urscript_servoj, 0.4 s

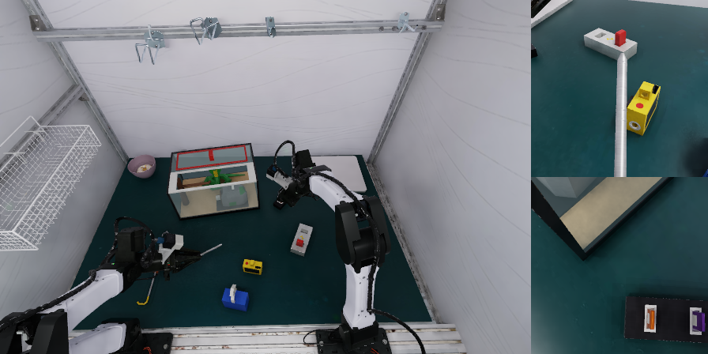R joints 14 115 89 -38 -22 -36, 450 -128 100, 31 47 -83, 81 -59 -3, 19. L joints -2 65 20 -1 68 42, 213 145 124, 24 -93 -26, -97 -25 0, 16. Camera -129 -75 856, 67 0 -74, -2 -100 -2
servoj([0.2402, 2.0042, 1.5546, -0.6667, -0.3900, -0.6222]) # right
rq_move(204) # right
servoj([-0.0278, 1.1431, 0.3445, -0.0123, 1.1905, 0.7320]) # left
rq_move(212) # left

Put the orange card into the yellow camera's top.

servoj([0.2222, 2.0922, 1.6948, -0.7993, -0.3122, -0.6435]) # right
rq_move(205) # right
rq_move(255) # left
